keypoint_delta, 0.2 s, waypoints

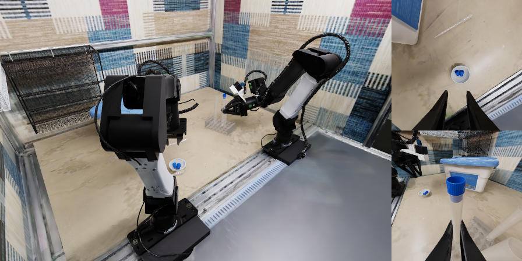R 132 441 852, -96 20 -19, -19 1 98, 13. L -82 434 596, -1 96 26, 100 1 0, 33. Camera 564, 0 54 84, 100 0 0

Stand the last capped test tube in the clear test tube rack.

R500507501497500515502500489 L500500500504500500495500500
